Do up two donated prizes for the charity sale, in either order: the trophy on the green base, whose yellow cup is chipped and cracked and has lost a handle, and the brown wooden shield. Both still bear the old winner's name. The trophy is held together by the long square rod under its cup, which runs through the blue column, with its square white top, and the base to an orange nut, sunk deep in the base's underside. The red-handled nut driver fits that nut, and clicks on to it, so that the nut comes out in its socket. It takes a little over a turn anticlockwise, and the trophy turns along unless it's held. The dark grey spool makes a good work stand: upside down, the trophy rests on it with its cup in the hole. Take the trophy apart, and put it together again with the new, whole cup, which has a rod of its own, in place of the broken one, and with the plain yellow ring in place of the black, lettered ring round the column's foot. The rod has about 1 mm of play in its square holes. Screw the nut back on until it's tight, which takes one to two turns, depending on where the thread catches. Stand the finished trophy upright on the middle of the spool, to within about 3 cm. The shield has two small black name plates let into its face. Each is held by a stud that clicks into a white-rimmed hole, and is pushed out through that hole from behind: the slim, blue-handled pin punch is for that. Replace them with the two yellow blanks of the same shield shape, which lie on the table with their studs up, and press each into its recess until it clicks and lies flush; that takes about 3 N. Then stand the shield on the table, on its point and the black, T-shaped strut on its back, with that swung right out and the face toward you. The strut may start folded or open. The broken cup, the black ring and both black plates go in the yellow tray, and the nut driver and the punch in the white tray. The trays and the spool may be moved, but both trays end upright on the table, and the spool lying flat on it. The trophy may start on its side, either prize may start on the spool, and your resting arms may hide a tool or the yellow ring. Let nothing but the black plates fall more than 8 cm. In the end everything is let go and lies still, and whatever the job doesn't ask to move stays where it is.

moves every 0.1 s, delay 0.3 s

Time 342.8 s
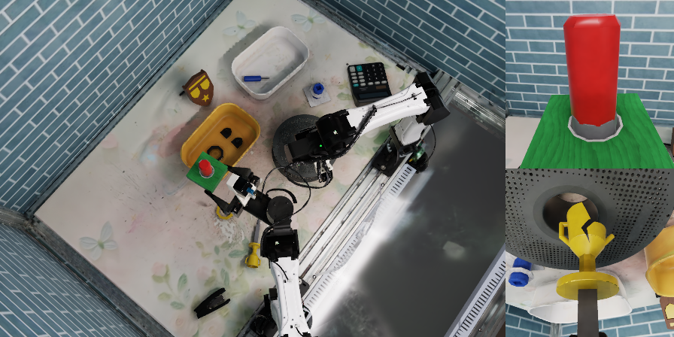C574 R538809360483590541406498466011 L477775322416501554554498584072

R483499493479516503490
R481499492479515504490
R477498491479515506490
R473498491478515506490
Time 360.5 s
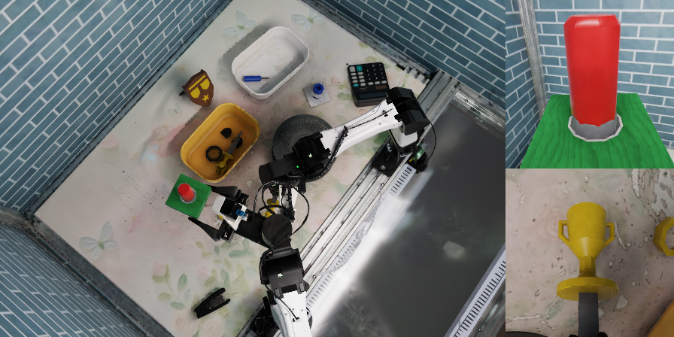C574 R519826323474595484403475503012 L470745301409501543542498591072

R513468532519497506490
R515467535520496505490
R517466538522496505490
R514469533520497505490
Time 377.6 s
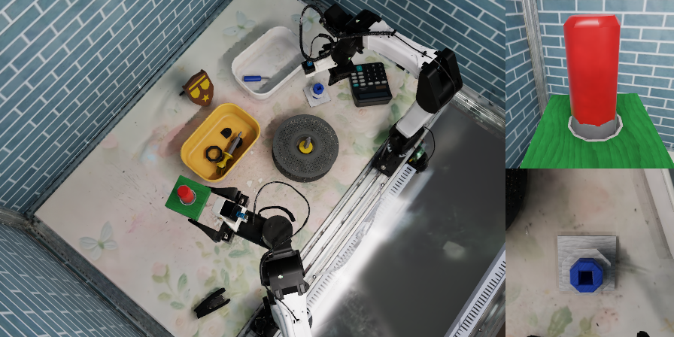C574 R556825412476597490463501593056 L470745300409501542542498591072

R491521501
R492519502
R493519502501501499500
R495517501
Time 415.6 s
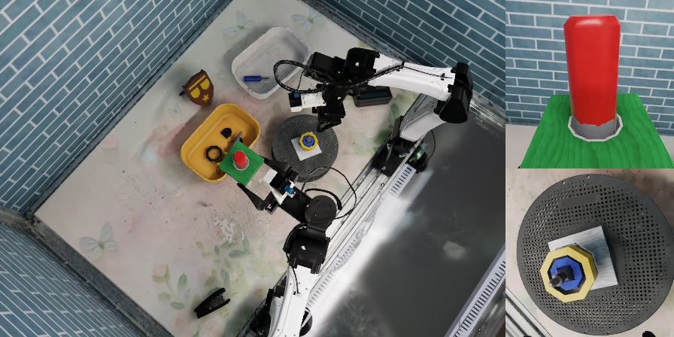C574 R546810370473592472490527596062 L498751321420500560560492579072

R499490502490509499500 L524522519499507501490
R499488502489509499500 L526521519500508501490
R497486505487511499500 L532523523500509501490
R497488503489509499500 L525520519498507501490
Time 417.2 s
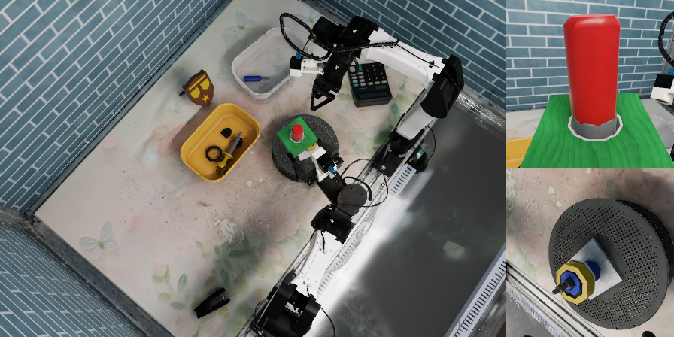C574 R543803381463580453527557577062 L531776344445498583583491555072

R498490500492505501500 L521530512498510503490
R498489500492504501500 L519530513499510503490
R498489501492505501500 L520535515499510503490
R498490501493505501500 L516543517497509505490
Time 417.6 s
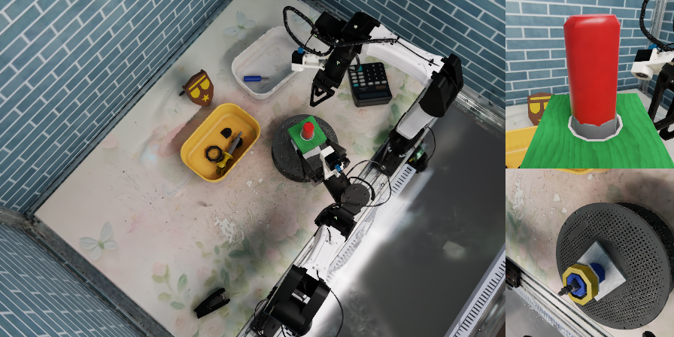C574 R543802383460578451532562572062 L538785348452498588587493548072

R498491500494504501500 L510541518497508504490
R498491498494503501500 L505528514499506503490
R498492498495502501500 L497522513500504502490
R499492497496501501500 L492518512
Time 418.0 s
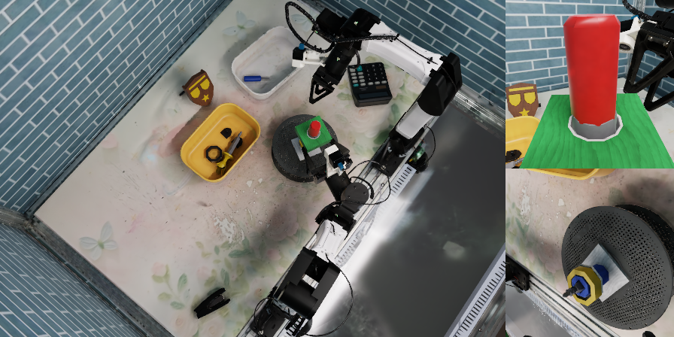C574 R543801384458576450536565568062 L543798353459500591591497541072

R499492497497501501500 L493514509
R499492497497501501500 L496516504
R499492497497501501500 L499516501
R499494498 L499514500
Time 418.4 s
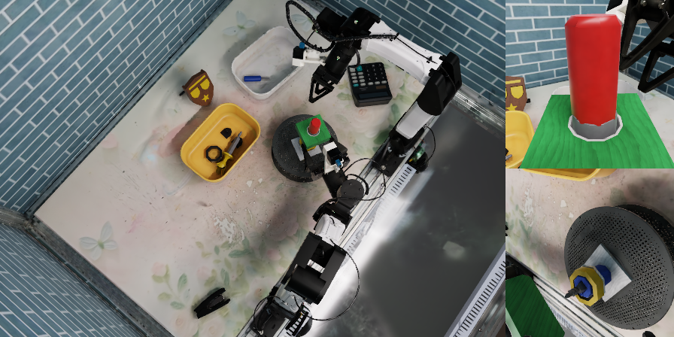C574 R543801384458575449536566566062 L542804357461500592592497539072

R500497498 L498515499499500502490
L498513499
L498513499
L497514499
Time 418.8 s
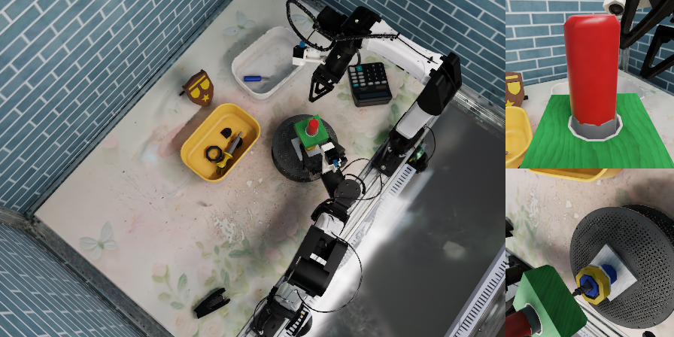C574 R542799384457574448536567565062 L542807358462500592592497538072

L497515498498500502490
L497515498
L497513498
L498510499
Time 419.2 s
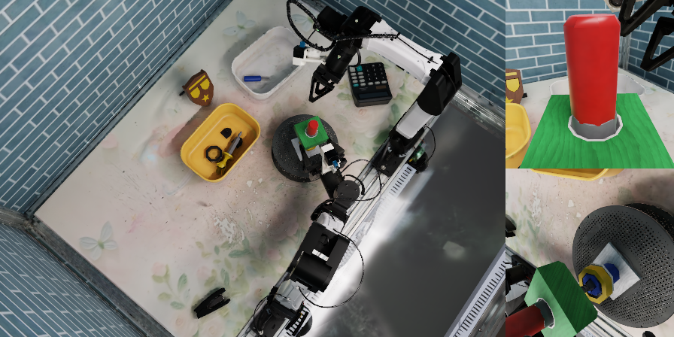C574 R542799384456573447536568564062 L542810358462500592592497538072

L498508499
L497506499
L498506499
L498507499
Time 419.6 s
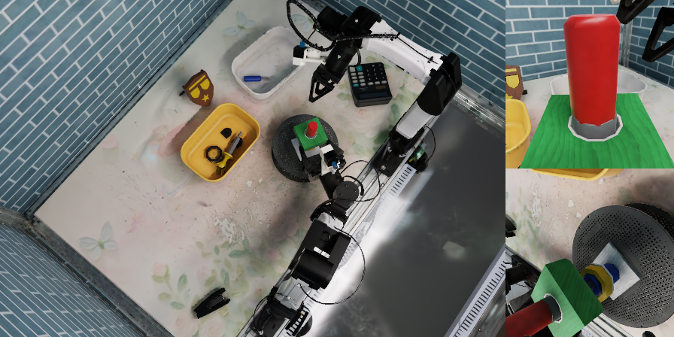C574 R542799384456573447536568564062 L542812358462500592592498538072

L498506499
L498505499
L498502500
hold
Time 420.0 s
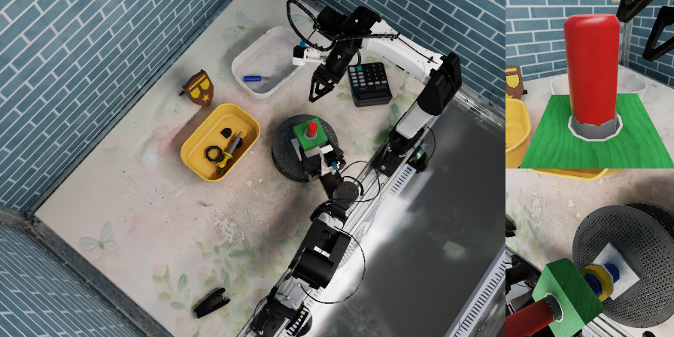C574 R542799384456573447536568564062 L542813358462500592592499538072

hold
hold
hold
L501500500
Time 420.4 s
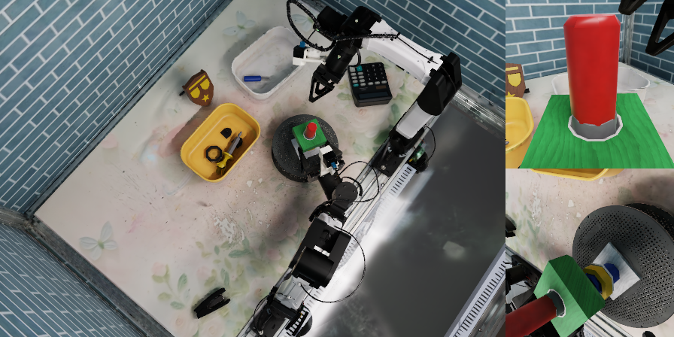C574 R542799384456573447536568564062 L541813358462500592592499538072

L502500500
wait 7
L501500500500501500490
L501502500
L501503500
L501504500
L501504500
L501504500
L501505500
L500507500
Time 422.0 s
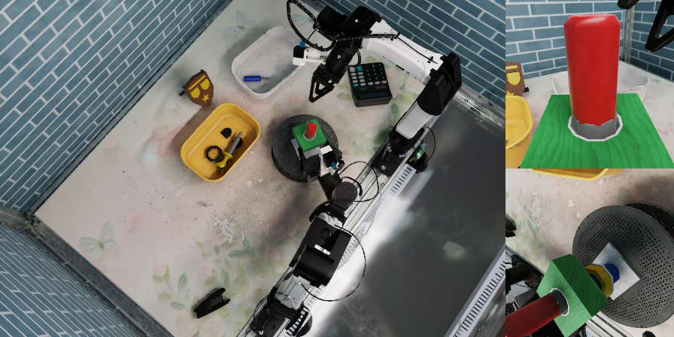C574 R542799384456573447536568564062 L541815358462501592592500538072

L500507499
L500507499
L500507499
L499508498
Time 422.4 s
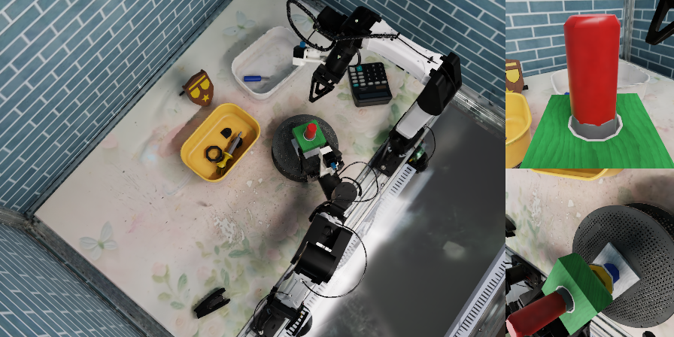C574 R542799384456573447536568564062 L542817358462501592592500538072

L500508498
L500508498
L499507498
L499507498
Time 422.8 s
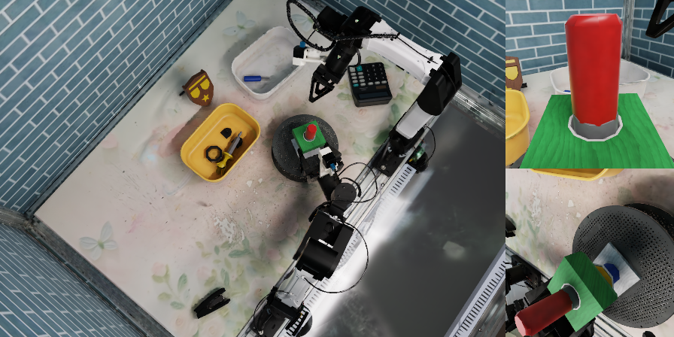C574 R542799384456573447536568564062 L542819358462500592592499538072

L499507498
L500507498
L499507498
L499507498497501502490
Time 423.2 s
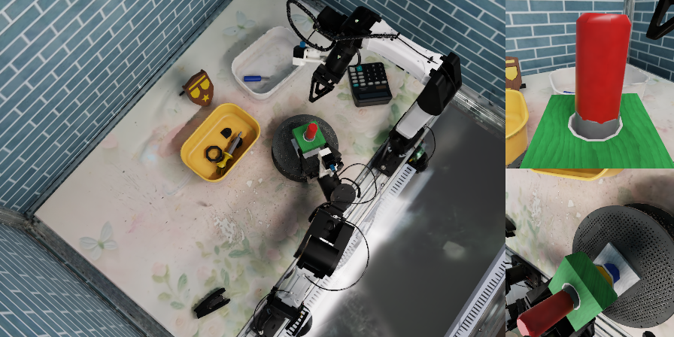C574 R542799384456573447536568564062 L542819358462499592592498538072

L499506498
L500505499
L500503499
L500503500
L500503500
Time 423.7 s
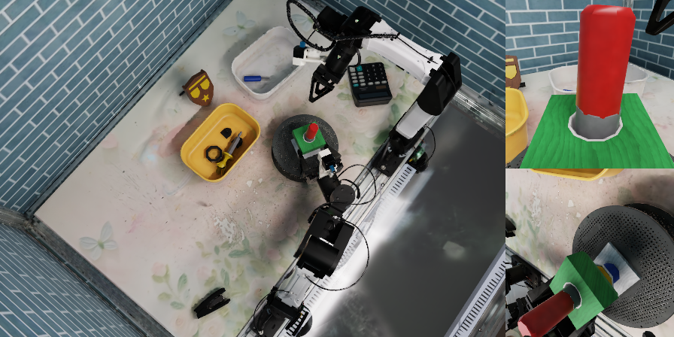C574 R542799384456573447536568564062 L542820358463500593593499537072

L500503500
L500503500
L500503500
L500503500
L500503499
L500503499
L500503499
L500503500
L500503500
L500503500
L500503500
L500500500500500500490
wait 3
R500496498503497500490
R501492496505494500490
R500488493509490501494
R498485490513486503500
R498486487515483503500
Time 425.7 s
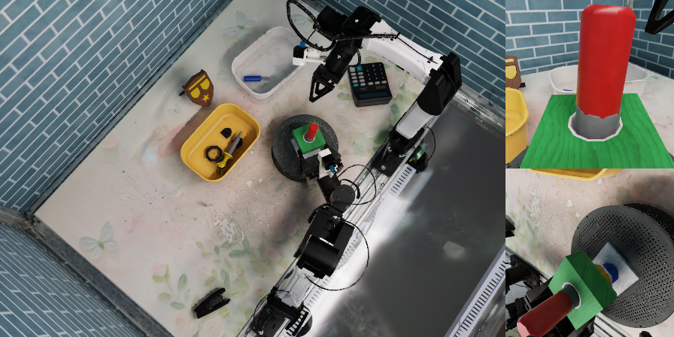C574 R543799384457574448536567565056 L542820358463500593593499537072

R499489486516481503500
R500490487517480503500
R500491487517480503500
R500491488518480503500
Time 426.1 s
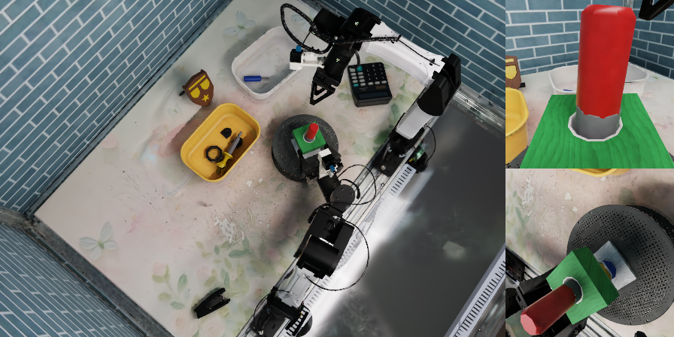C574 R542796380463579452523558578053 L542820358463500593593499537072

R500491488518480503500
R500492489518480503500
R500492490517480503500
R500493491517480503500
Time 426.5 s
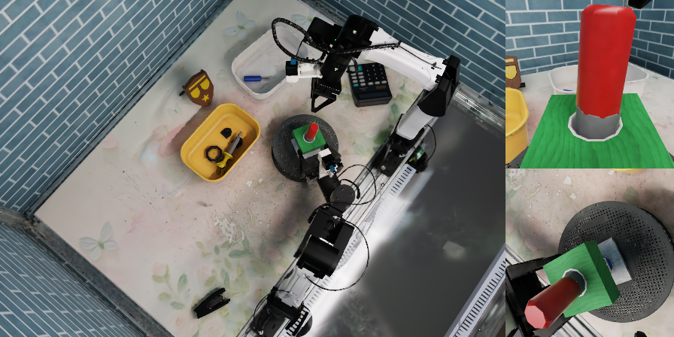C574 R541794375470586458503545589053 L542820358463500593593499537072

R500493491518480504500
R500494491518479504500
R500493491518479504500
R499491492518479504500
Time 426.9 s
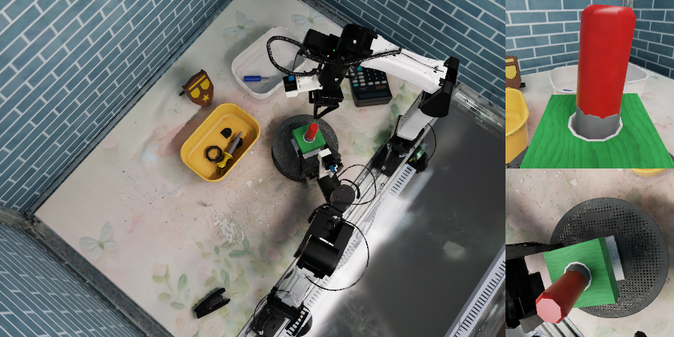C574 R542793371475591465485532594053 L542820358463500593593499537072

R498490493518479505500
R498492493518479504500
R498493493518480503500
R498494493517480503500
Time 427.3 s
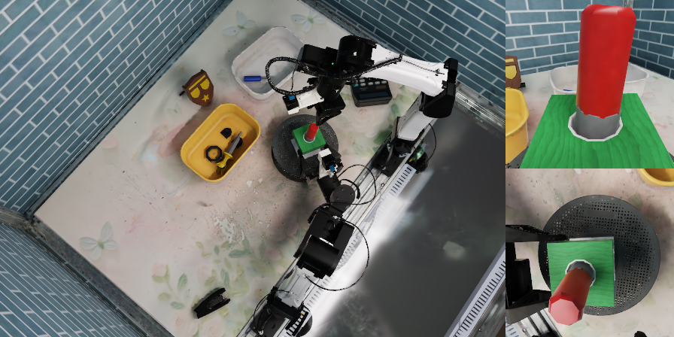C574 R542793366479595477460514591053 L542820358463500593593499537072

R498495494517481503500
R498498496515483502500
R497498497514485501500
R497500498512488500500
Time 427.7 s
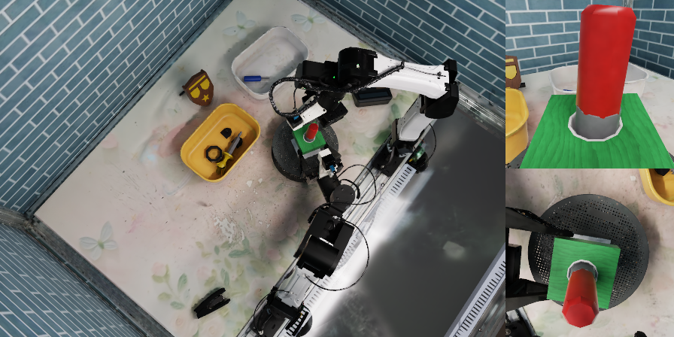C574 R542792362481597487441499581053 L542820358463500593593499537072

R497502498510490499500
R497503500507493498500
R498503501505495498500
R499502502503498499500
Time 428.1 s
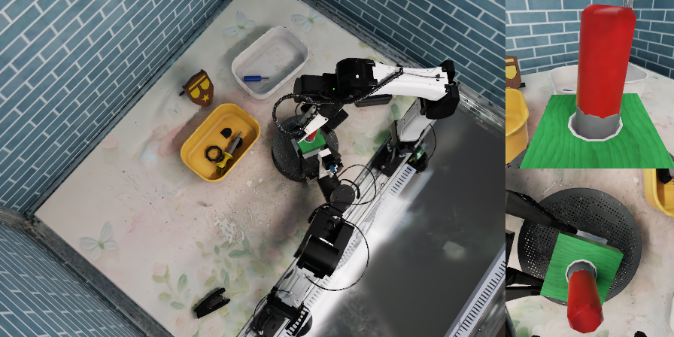C574 R542793360483598496430491571053 L542820358463500593593499537072

hold
hold
hold
hold
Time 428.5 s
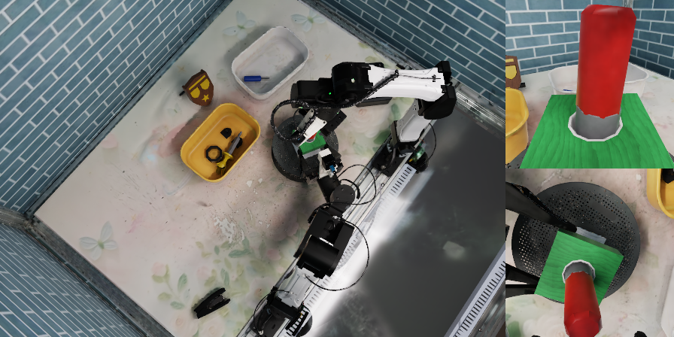C574 R541795361484599498428490568053 L542820358463500593593499537072

hold
hold
hold
hold
hold
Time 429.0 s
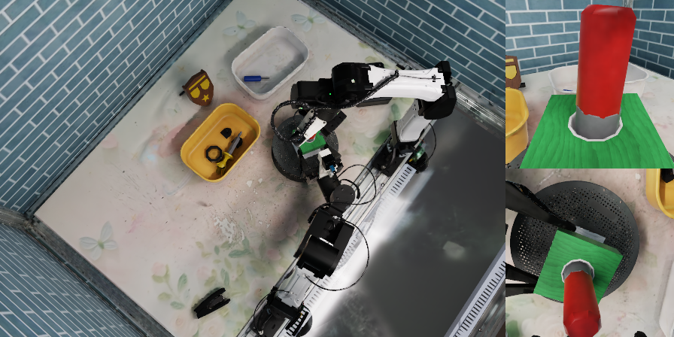C574 R541795361484599499427489568053 L542820358463500593593499537072

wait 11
R502503502499498498500
R504508504497497497500
R504513504496496494500
R505518502495496492500
R504523500496497491500
R504527498497497490500
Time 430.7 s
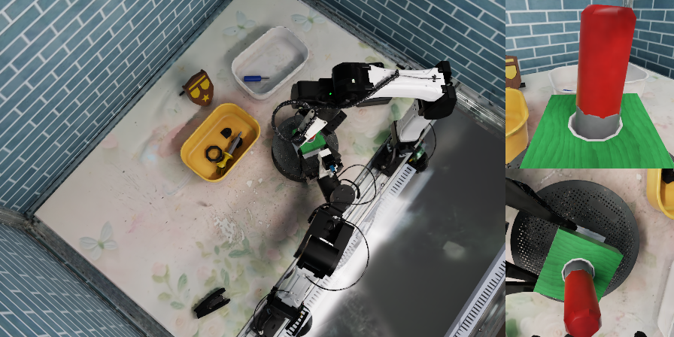C574 R541794361485599498426490566053 L542820358463500593593499537072

R502527497498498492500
R500525498498499495500
R499519498498500497500
R498517499
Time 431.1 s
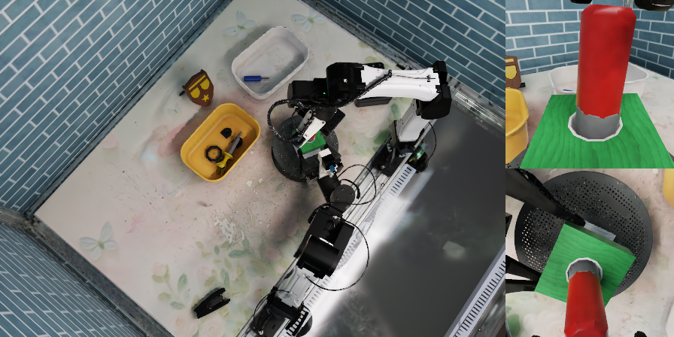C574 R543800362493600496424497564053 L542820358463500593593499537072

R498515498
R499516498
R500515498
R500514499
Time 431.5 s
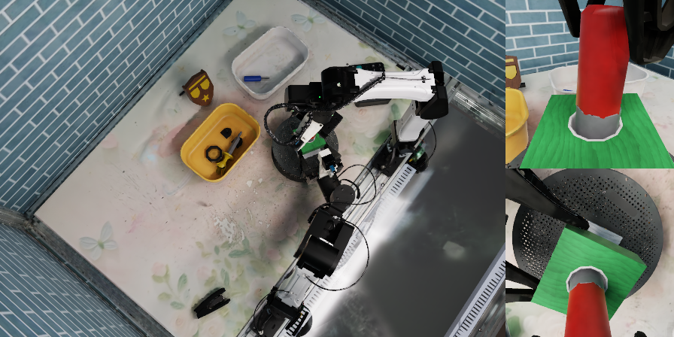C574 R542804362494600496424498564053 L542820358463500593593499537072

R500514499
R500511499
R501507499
R501505499
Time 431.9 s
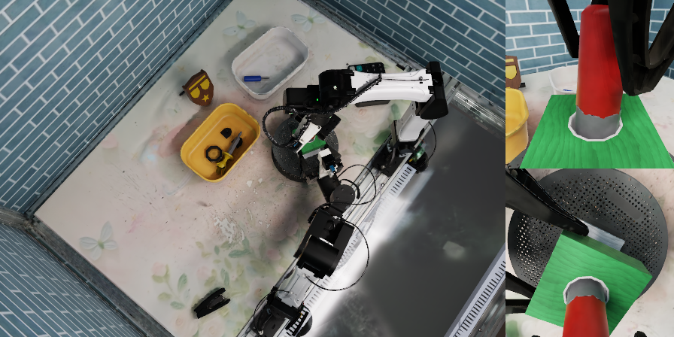C574 R542807362495600496424499564053 L542820358463500593593499537072

R502505499
R503505499
R503505499
R503503499498500500460
